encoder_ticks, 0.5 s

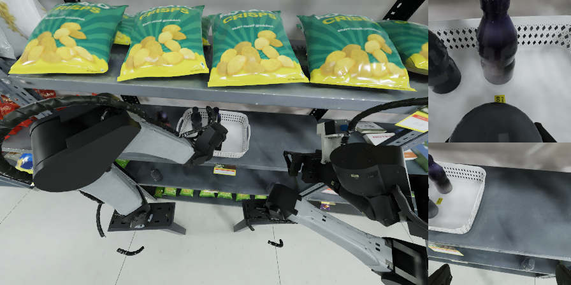R joints 53 8 51 -90 41 35, 108 -271 233, 84 1 -55, 2 -100 0, 93. L joints -53 95 36 21 -34 -23, 310 -22 82, 84 -17 -51, -21 -98 -1, 56. Camera -85 -2 561, 59 -4 -81, -4 -100 2
2652,2136,2629,1024,2518,2444,93,1448,3132,2458,2286,1658,1781,56

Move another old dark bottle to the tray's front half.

2652,2136,2629,1024,2518,2444,93,1448,3136,2453,2288,1657,1784,16
